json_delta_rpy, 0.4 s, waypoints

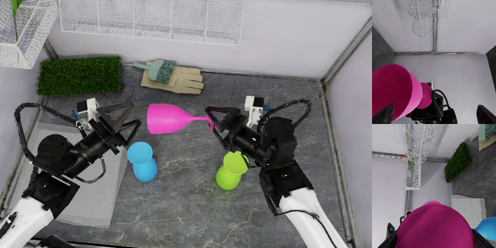R 354 -83 311, 59 79 -18, 1 -23 -97, 75. L 322 115 345, 73 -68 6, -6 3 100, 91. Camera 14 -29 913, 47 2 -88, 8 -100 2

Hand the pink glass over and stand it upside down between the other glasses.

{"right": {"position": {"x": -31.0, "y": -20.8, "z": -33.7}, "rotation": {"roll": -23.0, "pitch": -2.0, "yaw": 3.7}, "grip": 0.71}, "left": {"position": {"x": 1.0, "y": 0.3, "z": -8.6}, "rotation": {"roll": 0.5, "pitch": 1.5, "yaw": 0.0}}}
